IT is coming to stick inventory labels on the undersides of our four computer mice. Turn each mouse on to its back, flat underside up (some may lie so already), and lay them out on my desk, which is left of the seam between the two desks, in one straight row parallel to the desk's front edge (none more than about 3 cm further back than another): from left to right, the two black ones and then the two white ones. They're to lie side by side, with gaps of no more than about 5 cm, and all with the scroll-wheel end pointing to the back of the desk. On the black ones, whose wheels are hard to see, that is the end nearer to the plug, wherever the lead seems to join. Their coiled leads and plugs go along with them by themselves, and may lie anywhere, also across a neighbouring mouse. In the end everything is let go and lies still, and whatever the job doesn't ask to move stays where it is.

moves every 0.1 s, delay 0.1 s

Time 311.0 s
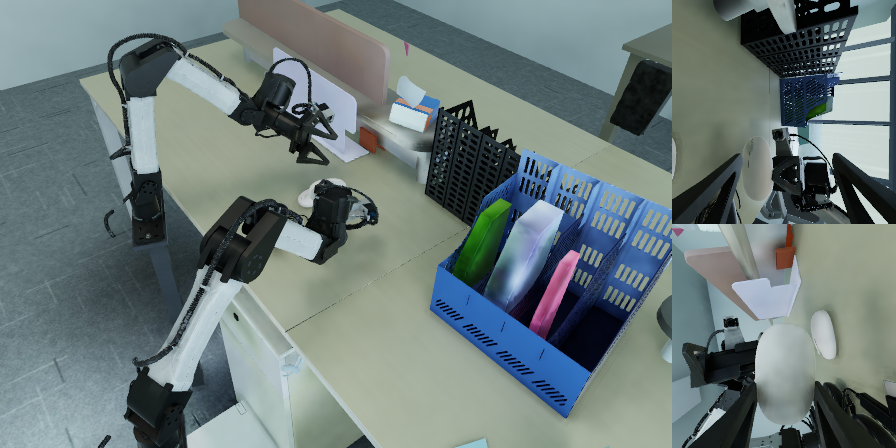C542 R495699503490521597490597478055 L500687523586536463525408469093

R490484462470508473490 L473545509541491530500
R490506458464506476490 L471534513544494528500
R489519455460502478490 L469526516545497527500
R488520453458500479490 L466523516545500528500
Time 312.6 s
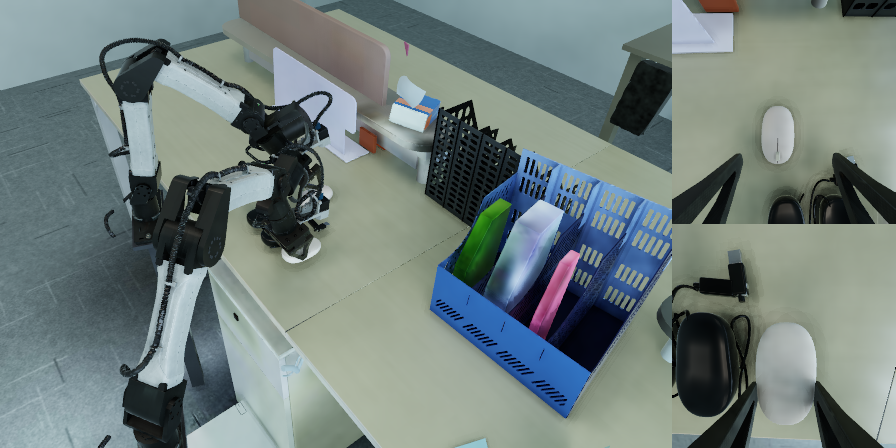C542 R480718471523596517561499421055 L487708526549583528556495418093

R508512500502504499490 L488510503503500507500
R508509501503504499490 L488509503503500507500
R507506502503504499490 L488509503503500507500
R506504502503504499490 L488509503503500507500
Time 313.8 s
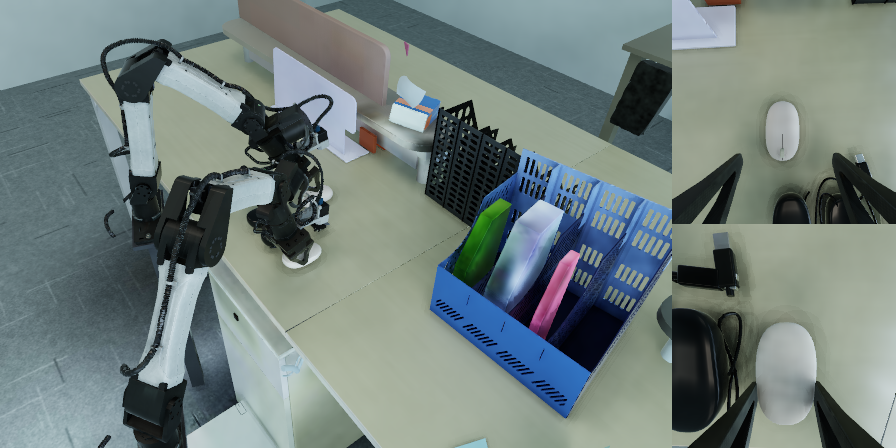C542 R480721471524596516562497422055 L486710526545584530556499417093

R505502501502504500490 L495504501
R504502501502504500490 L495504501
R504502502502504500490 L495504501
R504502502502504500490 L495504501
R504502502502504500490 L495504501
R504501502503504500490 L495504501
R504500502503504500490 L496503501
R504500502502504500490 L497503501
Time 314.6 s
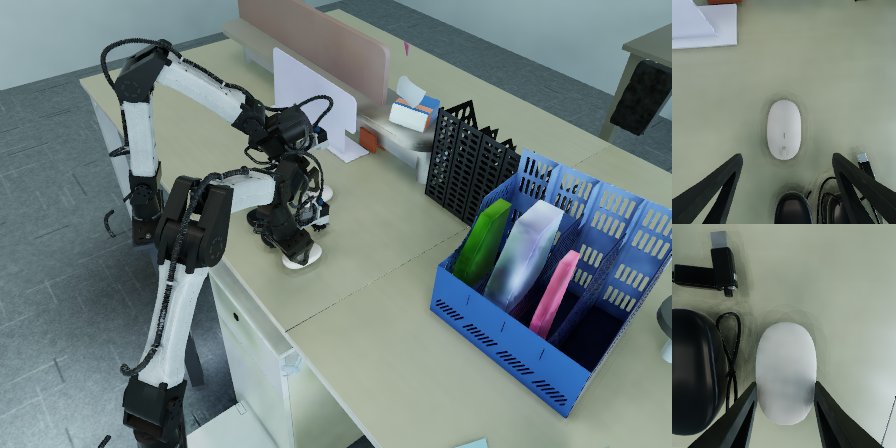C542 R480721471524596516562497422055 L485710526544584530557500418093

R503501501502504500490 L498502501
R503501501502504500490 L498502500
R503500501502503500490 L498502501
R503501501502503500490 L498502501
R503500501502503500490 L498502501
R503501501502503500490 L498502500
R503501501502503500490 L498502500
R503501501502503500490 L498502501
R503501500502503500490 L498502501
R503501500502503500490 L498502500
R503501500501503500490 L498502500
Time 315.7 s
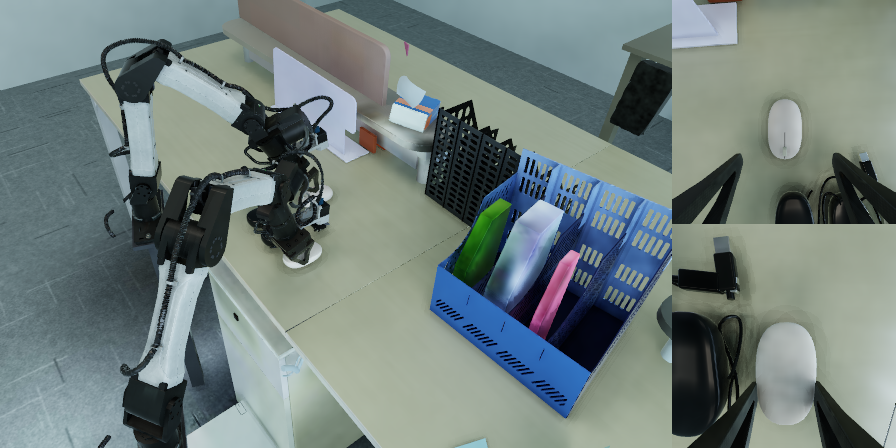C542 R480721471525595517562498422055 L485710526544585530556501417093

R503500500501503500490 L498502500
R503500500501503500490 L498502501
R503500500501503500523 L498502501
R503500500501503500523 L498502500
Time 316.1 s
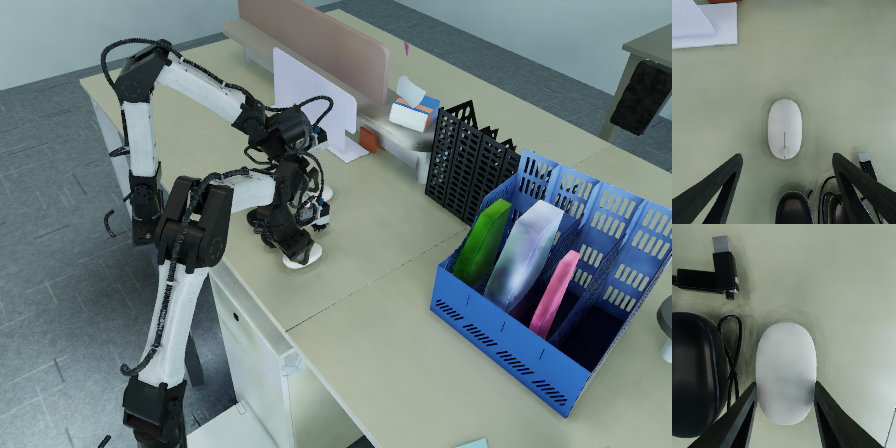C542 R480722471525595517562498421055 L485710526544585530556501417093

R503500500501503500521 L498502500
R503500500 L498502500
R502500500 L498502500
R502500499 L498502500
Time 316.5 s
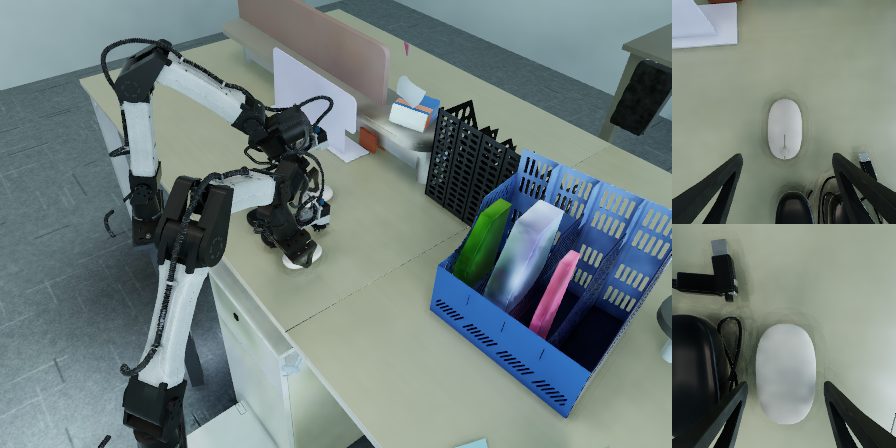C542 R480722471525595517560498420077 L485710526544585531556501417093

R500486498 L502515503
R498472496 L505527505
R494453485 L508535507
R491434475 L511535509
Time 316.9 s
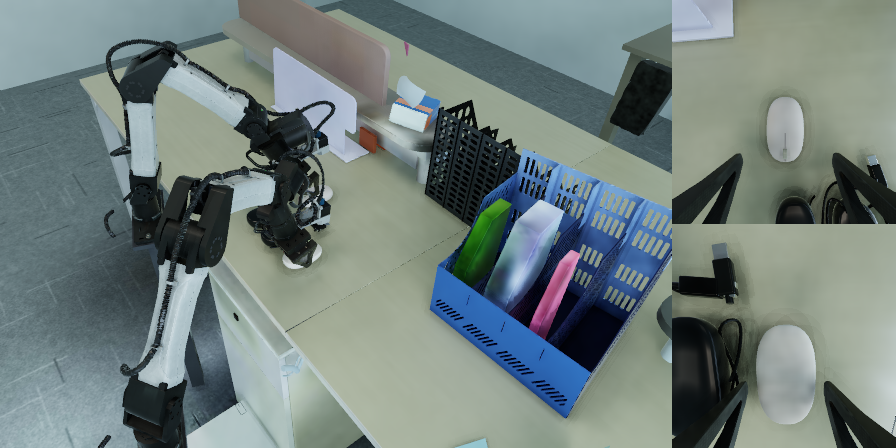C542 R480721471525595517560498420077 L484715526541586530556502417093

R487430455 L514524509500500496500
R485435439 L515515509500500494500
R483456426 L512509509500500494500
R484473425496499502500 L510507508499499494500
